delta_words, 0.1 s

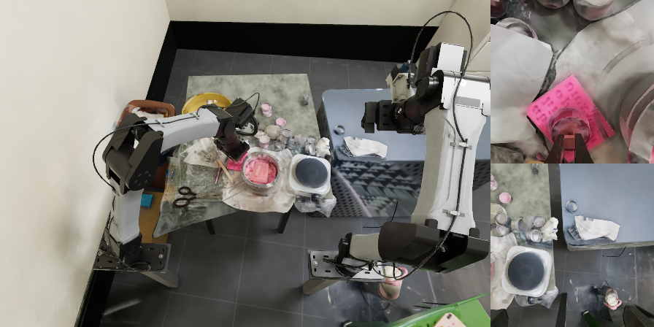R 336 515 425, 2 88 48, 100 0 -4, 92. L -29 775 506, 17 97 19, 72 0 -69, 11. Camera 821, 0 86 52, 100 0 0

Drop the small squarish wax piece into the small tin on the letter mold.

R right 0 L right 1 down 5 near 1 ccw 1 tipleft 1 close 7
